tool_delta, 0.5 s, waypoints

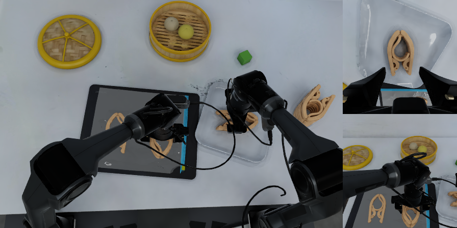R 226 841 304, 0 100 -2, -1 -2 -100, 84. L 16 856 240, -1 100 -2, -100 -1 1, 68. Camera 901, 5 94 35, 100 -5 0

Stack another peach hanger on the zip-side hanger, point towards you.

R500498503501501499501 L502502502500499501489
